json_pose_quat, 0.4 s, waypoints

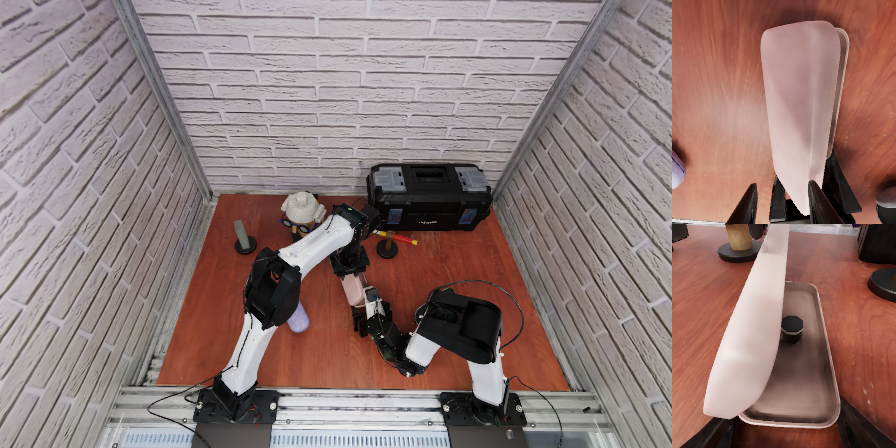R 275 -26 12, 85 32 -42, 34 -94 -2, 69. L 325 27 108, -4 -3 -100, 27 -96 2, 36. Camera -116 73 900, 62 -1 -78, 1 -100 2
{"right": {"position": [0.275, -0.026, 0.012], "rotation": [0.100, -0.830, -0.142, -0.530], "gripper": 0.069}, "left": {"position": [0.325, 0.027, 0.108], "rotation": [0.012, 0.991, 0.134, -0.020], "gripper": 0.036}}

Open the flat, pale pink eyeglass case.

{"right": {"position": [0.273, -0.022, 0.012], "rotation": [0.104, -0.829, -0.164, -0.524], "gripper": 0.045}, "left": {"position": [0.345, 0.005, 0.104], "rotation": [0.001, 0.989, 0.145, 0.004]}}
